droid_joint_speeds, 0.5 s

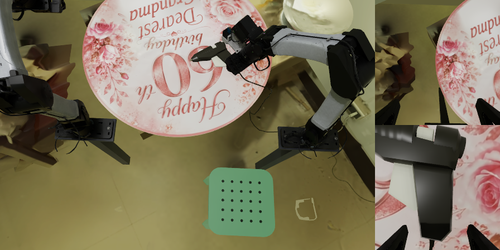R joints 44 101 62 -32 1 3, 272 -138 291, 24 21 -95, 66 -75 0, 74. L joints 14 78 98 -84 6 11, 277 451 552, 46 1 -89, 3 -100 0, 95. Camera -259 25 1187, 30 1 -95, 5 -100 0

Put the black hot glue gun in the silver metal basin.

[0.00, 0.08, -0.01, 0.09, 0.00, -0.01, 0.22, 0.00, 0.00, 0.00, 0.00, 0.00, 0.00, 0.00]
